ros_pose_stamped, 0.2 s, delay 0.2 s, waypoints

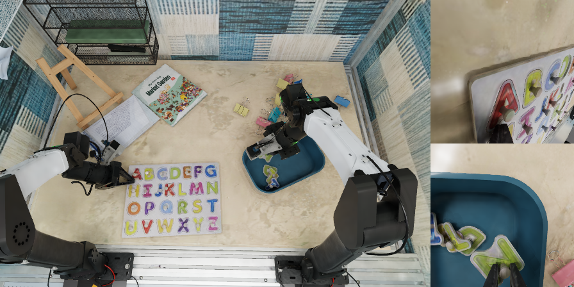R 329 -193 83, -3 30 -95, 89 44 11, 10. L 248 243 18, 3 -65 -76, 6 -76 65, 0. Camera 47 -41 791, 40 2 -92, 2 -100 -1
right_pose: {position: {x: 0.3295, y: -0.1930, z: 0.0826}, orientation: {x: -0.516, y: -0.843, z: -0.121, w: 0.092}}
right_gripper: {position: 0.0095}
left_pose: {position: {x: 0.2478, y: 0.2434, z: 0.0181}, orientation: {x: 0.938, y: 0.035, z: 0.002, w: 0.344}}
left_gripper: {position: 0.0000}

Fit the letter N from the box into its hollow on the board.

right_pose: {position: {x: 0.3253, y: -0.1961, z: 0.0926}, orientation: {x: -0.514, y: -0.845, z: -0.120, w: 0.090}}
right_gripper: {position: 0.0022}
left_pose: {position: {x: 0.2424, y: 0.2512, z: 0.0056}, orientation: {x: 0.950, y: 0.036, z: -0.009, w: 0.310}}
